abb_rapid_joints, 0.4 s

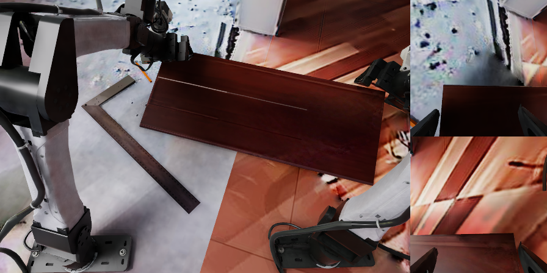R joints -38 98 68 -34 -24 -2, 358 -437 105, 57 9 -82, -38 -85 -36, 92. L joints -15 116 84 -17 16 -11, 500 70 96, 53 -43 -73, -27 -90 33, 92. Camera -106 2 617, 54 -2 -84, -2 -100 1
T_ROB_R: MoveAbsJ [-37.9,98.1,67.8,-34.3,-24.1,-2.2], vmax, fine, tool0;
T_ROB_R: g_MoveTo 91.8;
T_ROB_L: MoveAbsJ [-15.0,116.1,83.9,-17.5,16.2,-10.9], vmax, fine, tool0;
T_ROB_L: g_MoveTo 91.8;

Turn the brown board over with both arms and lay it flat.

T_ROB_R: MoveAbsJ [-40.3,86.5,60.5,-25.1,-39.4,-3.8], vmax, fine, tool0;
T_ROB_L: MoveAbsJ [-15.0,104.4,73.1,-3.8,22.9,-9.2], vmax, fine, tool0;
